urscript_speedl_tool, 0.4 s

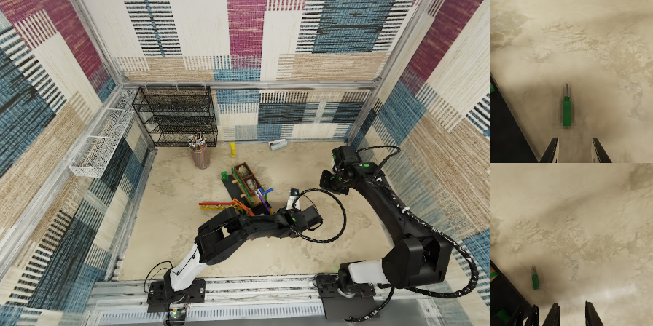R 319 704 443, -6 92 39, 95 17 -27, 22. L 190 822 391, 13 71 69, 99 -3 -16, 28. Camera 889, 0 78 63, 100 0 0

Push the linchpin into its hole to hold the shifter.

speedl(in_tool([0.000, 0.000, 0.000, 0.00, 0.00, 0.00]), a=5) # right
rq_move(195) # right
speedl(in_tool([-0.006, -0.001, 0.002, 0.01, -0.01, 0.00]), a=5) # left
rq_move(179) # left
